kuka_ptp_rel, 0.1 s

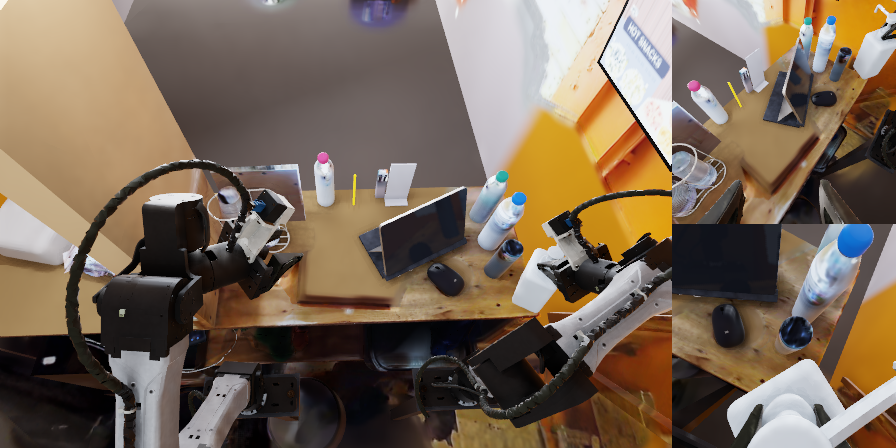R joints -61 73 72 -80 -36 -88, 192 -377 227, 58 18 -80, 44 -89 12, 32. L joints -6 55 87 -78 37 32, 178 113 373, 50 -65 -57, -79 -61 0, 51. Camera -83 34 894, 49 0 -87, -3 -100 -2

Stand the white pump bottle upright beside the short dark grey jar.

R: PTP_REL {A1 -0.82, A2 1.91, A3 0.11, A4 0.16, A5 0.05, A6 -2.29}
R: GRIP(0.0)
L: GRIP(51.8)
